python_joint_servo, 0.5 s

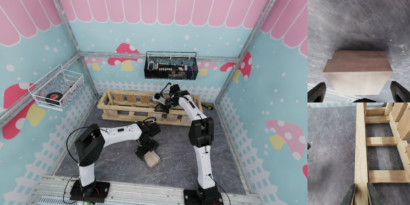R joints 17 133 127 -61 -51 -61, 458 -23 179, 0 82 -57, 100 -1 -1, 19. L joints -51 109 77 -55 16 -98, 190 -3 50, -19 -21 -96, 72 -69 1, 93. Camera -105 -41 824, 70 4 -72, 7 -100 1
right.servo_j([0.300, 2.320, 2.221, -1.061, -0.897, -1.057])
right.gripper.move(0.019)
left.servo_j([-0.886, 1.896, 1.350, -0.965, 0.278, -1.703])
left.gripper.move(0.093)

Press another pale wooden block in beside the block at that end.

right.gripper.move(0.000)
left.servo_j([-0.883, 1.945, 1.346, -0.939, 0.276, -1.682])
left.gripper.move(0.052)
